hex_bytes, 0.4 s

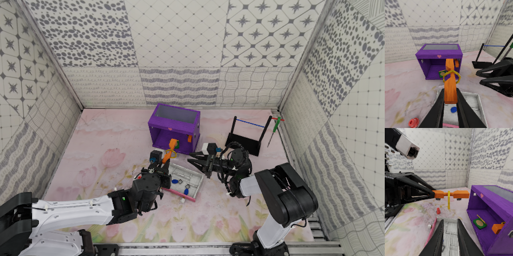R 2 695 415, -96 -1 28, 28 0 96, 24. L -97 675 386, 26 25 93, 96 0 -27, 21. Camera 884, 0 78 63, 100 -1 0

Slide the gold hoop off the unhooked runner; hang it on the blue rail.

7F27F58D38027EE801C028088038018017FE802FFF
